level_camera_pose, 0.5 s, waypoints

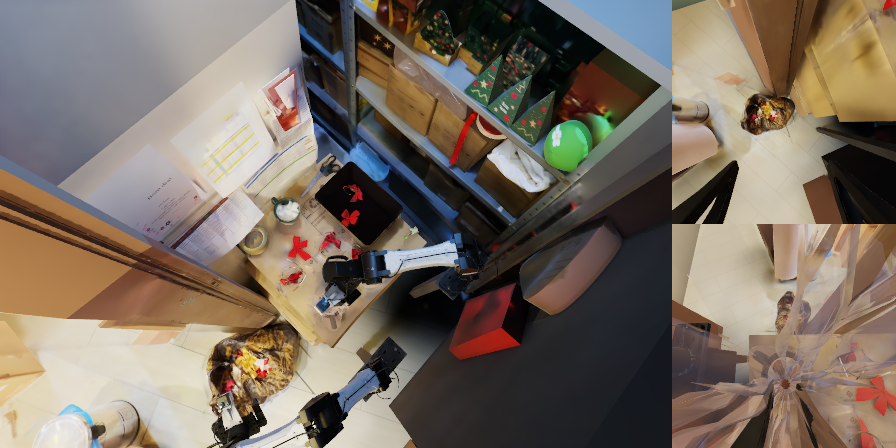R -17 1178 83, -45 78 -44, -69 2 72, 24. L -288 1230 -230, -19 87 46, 92 -1 40, 95. Camera 1351, 0 96 27, 100 0 0
R496795271455578456431502572024 L428808192481587546592499540095

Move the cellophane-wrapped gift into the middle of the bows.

R495788271454578457432500573000
